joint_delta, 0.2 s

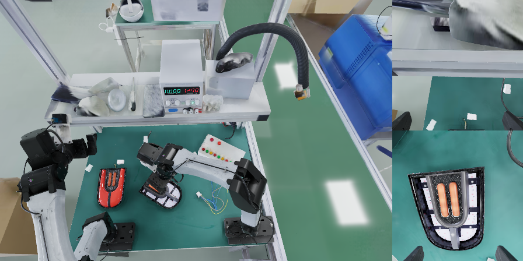R joints 62 103 85 -60 -3 10, 174 62 130, 5 21 -98, 78 -61 -9, 74. L joints 19 51 64 -48 15 10, 273 326 315, 84 1 -55, 2 -100 0, 95. Camera -111 -50 945, 53 -3 -85, -5 -100 1

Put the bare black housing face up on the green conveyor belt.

R513548512529493474501
